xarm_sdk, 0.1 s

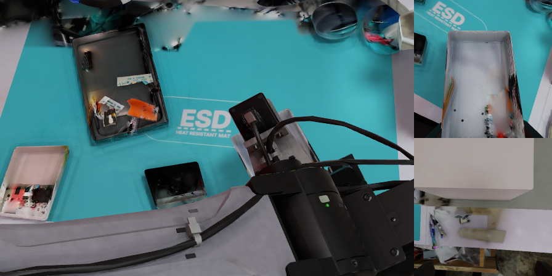R 276 -355 316, 46 2 -89, 0 -100 -2, 92. L 245 -12 96, 60 8 -80, 41 -89 22, 64. Camera -2 -6 703, 45 12 -88, 6 -99 -11
right.set_servo_cartesian([275.8, -355.1, 316.0, -178.5, -27.5, -0.8])
right.set_gripper_position(850)
left.set_servo_cartesian([244.9, -11.7, 95.9, 164.8, -34.2, 33.4])
left.set_gripper_position(587)

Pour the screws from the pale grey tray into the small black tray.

right.set_servo_cartesian([275.7, -355.1, 316.2, -178.5, -27.6, -0.7])
left.set_servo_cartesian([234.5, 12.9, 116.6, 159.3, -26.2, 31.4])
left.set_gripper_position(490)
